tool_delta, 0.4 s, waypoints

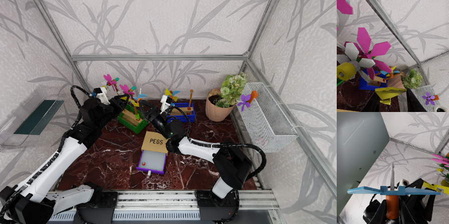R -121 453 433, -68 -51 53, -23 83 51, 17. L -208 485 495, 40 13 91, 57 -81 -13, 34. Camera 878, 0 76 65, 100 0 0

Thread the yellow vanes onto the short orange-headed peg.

R500500500500500500483 L537573492461508492466
